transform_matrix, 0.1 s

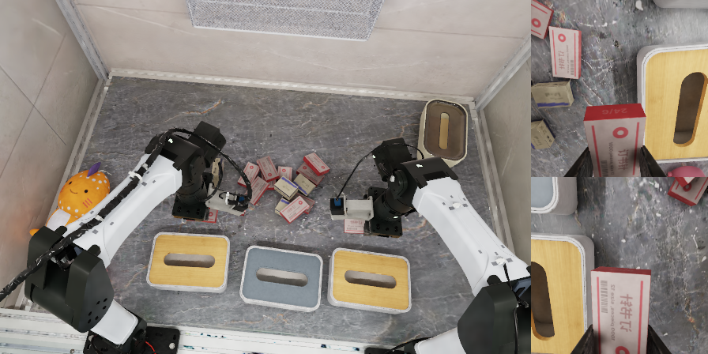R 279 -192 125, -2 14 -99, 100 -1 -2, 40. L 273 186 136, 1 -1 -100, -100 2 -1, 37. Camera -25 29 917, 45 2 -89, 9 -100 2
right matrix: 0.010 1.000 -0.024 0.279 0.991 -0.007 0.135 -0.192 0.135 -0.025 -0.991 0.125; gripper: 0.040
left matrix: -0.020 -1.000 0.009 0.273 -1.000 0.020 -0.013 0.186 0.013 -0.009 -1.000 0.136; gripper: 0.037

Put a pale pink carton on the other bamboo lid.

right matrix: 0.047 0.995 -0.085 0.226 0.979 -0.029 0.202 -0.191 0.199 -0.093 -0.976 0.132; gripper: 0.022
left matrix: -0.003 -1.000 0.019 0.221 -1.000 0.003 -0.005 0.178 0.005 -0.019 -1.000 0.142; gripper: 0.022
